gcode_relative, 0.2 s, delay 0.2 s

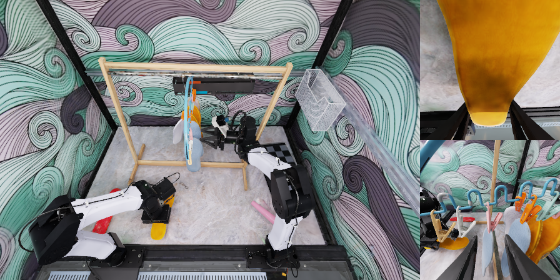R 392 -30 310, 11 99 0, 99 -11 7, 42. L 132 157 43, -6 -2 -100, -1 -100 3, 60. Camera -126 -64 877, 65 1 -76, 1 -100 -1

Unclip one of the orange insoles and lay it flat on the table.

T1 G91 G1 X1.7 Y3.7 Z0.0 A-0.1 B-0.1 C0.3 S42.2
T2 G91 G1 X1.7 Y-1.7 Z-2.3 A0.1 B0.1 C0.3 S55.2
